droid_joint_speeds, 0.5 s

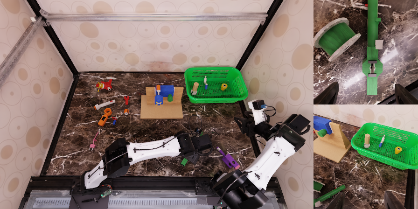R joints -45 66 65 -64 -57 -62, 255 -393 265, 79 35 -50, 41 -91 1, 53. L joints -76 128 113 -61 -9 -39, 152 -167 87, 21 -20 -96, -58 -81 4, 77. Camera -89 -15 912, 53 0 -85, 0 -100 0

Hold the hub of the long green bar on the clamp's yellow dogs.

[-0.03, 0.01, 0.02, -0.02, -0.01, -0.04, 0.40, -0.02, 0.13, 0.18, -0.08, 0.01, -0.03, 0.16]
